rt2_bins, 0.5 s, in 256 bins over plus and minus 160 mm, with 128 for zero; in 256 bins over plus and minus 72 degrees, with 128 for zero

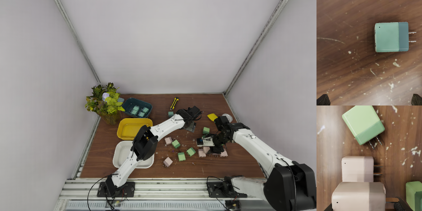R 208 -235 74, -1 28 -96, 100 1 -1, 61. L 368 -117 68, 37 -17 -91, -41 -91 0, 88. Camera -49 58 799, 64 2 -77, 0 -100 -2

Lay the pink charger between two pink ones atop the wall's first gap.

0 129 123 107 128 128 128 176 128 128 129 128 128 128 9
